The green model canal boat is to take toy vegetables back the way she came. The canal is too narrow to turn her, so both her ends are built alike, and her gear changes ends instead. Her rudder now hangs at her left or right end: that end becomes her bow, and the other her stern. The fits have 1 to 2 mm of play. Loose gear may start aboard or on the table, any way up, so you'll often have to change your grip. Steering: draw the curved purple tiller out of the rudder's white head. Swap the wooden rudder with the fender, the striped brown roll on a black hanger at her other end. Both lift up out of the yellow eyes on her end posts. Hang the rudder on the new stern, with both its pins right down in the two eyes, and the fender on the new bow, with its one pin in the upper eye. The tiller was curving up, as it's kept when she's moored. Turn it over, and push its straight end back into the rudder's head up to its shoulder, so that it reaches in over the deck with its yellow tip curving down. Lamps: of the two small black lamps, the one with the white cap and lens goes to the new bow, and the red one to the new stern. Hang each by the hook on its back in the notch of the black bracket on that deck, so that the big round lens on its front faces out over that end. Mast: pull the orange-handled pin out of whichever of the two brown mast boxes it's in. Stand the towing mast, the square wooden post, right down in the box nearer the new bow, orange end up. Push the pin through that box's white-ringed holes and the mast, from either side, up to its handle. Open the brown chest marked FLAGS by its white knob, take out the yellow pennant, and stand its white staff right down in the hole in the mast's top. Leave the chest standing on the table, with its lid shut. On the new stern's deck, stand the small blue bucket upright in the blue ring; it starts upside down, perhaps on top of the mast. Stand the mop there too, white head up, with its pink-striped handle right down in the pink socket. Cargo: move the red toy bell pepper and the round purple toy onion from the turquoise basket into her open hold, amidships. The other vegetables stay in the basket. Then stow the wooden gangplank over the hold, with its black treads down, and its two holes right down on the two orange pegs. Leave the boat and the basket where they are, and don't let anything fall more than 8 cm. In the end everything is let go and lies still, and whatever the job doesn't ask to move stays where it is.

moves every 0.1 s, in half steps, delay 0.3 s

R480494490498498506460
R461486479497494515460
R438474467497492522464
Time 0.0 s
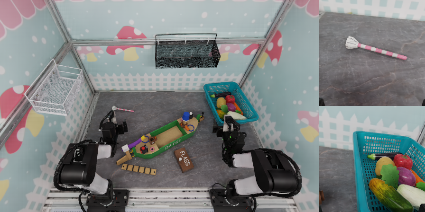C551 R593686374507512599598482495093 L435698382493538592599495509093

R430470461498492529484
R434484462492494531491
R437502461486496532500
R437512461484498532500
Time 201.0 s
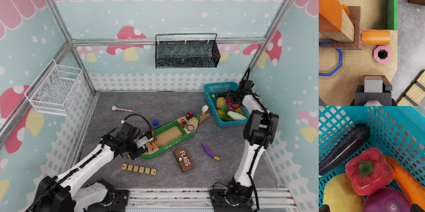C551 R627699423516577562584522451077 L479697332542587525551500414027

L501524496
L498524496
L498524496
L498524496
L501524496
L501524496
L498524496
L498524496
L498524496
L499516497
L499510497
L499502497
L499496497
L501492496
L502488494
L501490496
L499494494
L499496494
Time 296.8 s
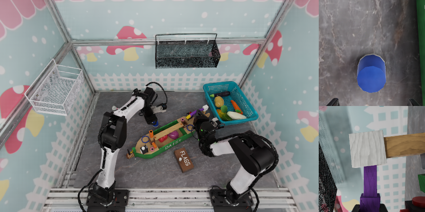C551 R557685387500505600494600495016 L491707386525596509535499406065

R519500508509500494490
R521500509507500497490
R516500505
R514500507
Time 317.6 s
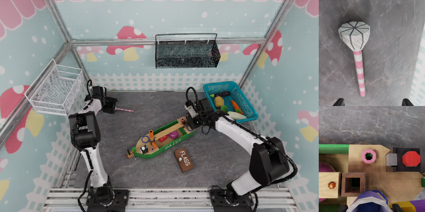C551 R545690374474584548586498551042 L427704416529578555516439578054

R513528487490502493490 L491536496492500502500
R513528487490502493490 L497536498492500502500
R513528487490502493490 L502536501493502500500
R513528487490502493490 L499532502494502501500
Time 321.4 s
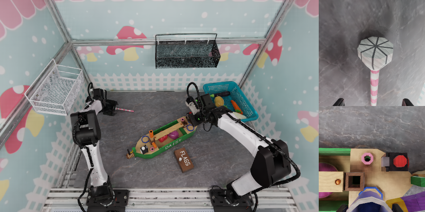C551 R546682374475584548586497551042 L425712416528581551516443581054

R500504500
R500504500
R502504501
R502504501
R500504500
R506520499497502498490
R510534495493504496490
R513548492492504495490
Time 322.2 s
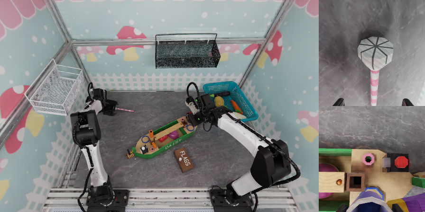C551 R545682374474584548586497552042 L425712416528581551516443581054

R514550493490504493490
R512546496492504495490
R512542500493504496490
R510540499493504496490
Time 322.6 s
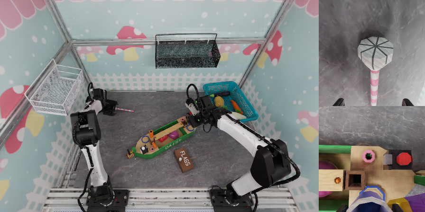C551 R546686373475585547586497552042 L425712416528581551516443581054

R510540499493504496490
R507534500493504496490
R507536500495504497490
R507536500496502495490
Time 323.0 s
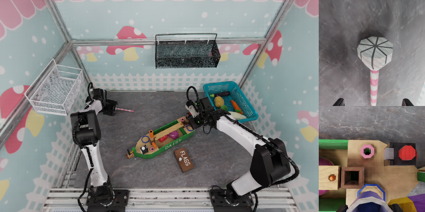C551 R547689373476585546586497551042 L425712416528581552516443581054

R508538498496502495490
R509536497494504494490
R510536495493504493490
R510536495492504495490
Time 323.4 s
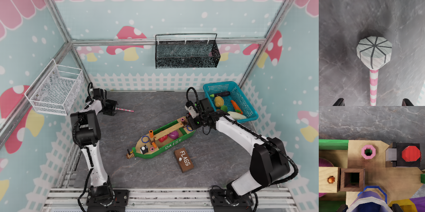C551 R546690373474585546586498552042 L425712416528581552516443581054

R509536497493504493490
R509536497493504493490
R509536497493504493490
R509534497493504493490
R509534497493504493490
R512534496493504493490
R512534496493504493490
R509534497493504493490
R510534495493504493490
R509534497493504493490
R505516496493502496490
R499498494497502498490
R506490483493504496490
R516482472492504495490
R531482460492506495490
R544482450494506494490
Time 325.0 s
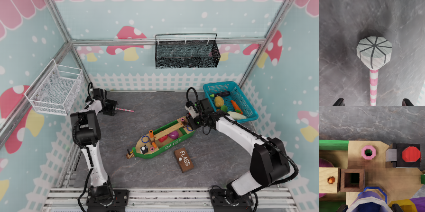C551 R546690373474585546586498552042 L425712416528581552516443581054

R555488467498504496490
R560500482495504497490
R541504503495502497490
R515506510495498497490
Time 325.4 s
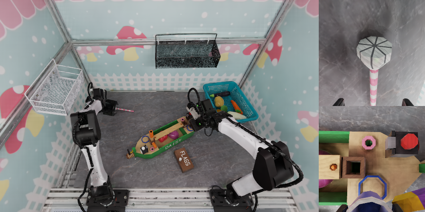C551 R550688368476586546586497550042 L425712416528581552516443581054

R502502523
R495502533
R494494539
R496490543506504494490
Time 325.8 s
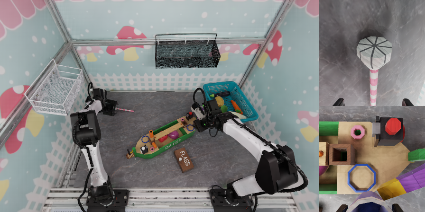C551 R554689368476587544586499550042 L425712416528581552516443581054

R503492543507506493490
R509492542507508493490
R508492532508508491490
R505490518508508491490
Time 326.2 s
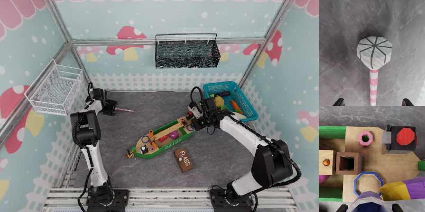C551 R550690370472587540585502553042 L425712416528581552516443581054

R494494506505506496490
R489502502504504498490
R482506498
R484510495
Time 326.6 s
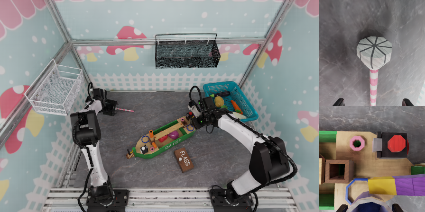C551 R551691373477587543586498551042 L425712416528581552516443581054

R490516493
R492518495
R492520495
R491520496
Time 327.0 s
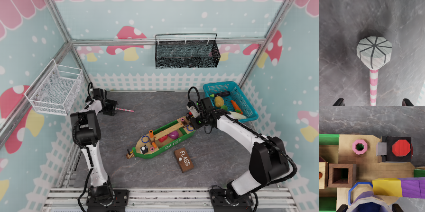C551 R549691373477587544586497551042 L425712416528581552516443581054

R492514497
R494510498
R494508498
R495508497
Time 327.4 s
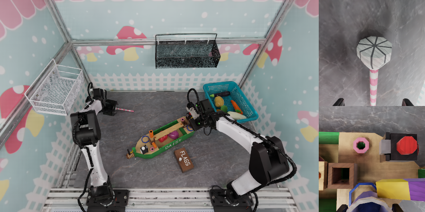C551 R549694373477586545586497551042 L425712416528581552516443581054

R495510497
R496510495
R496508495
R499504497
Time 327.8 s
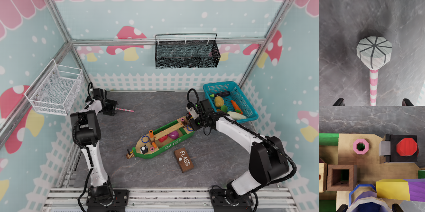C551 R549694373477586545586497551042 L425712416528581552516443581054

hold
hold
hold
hold
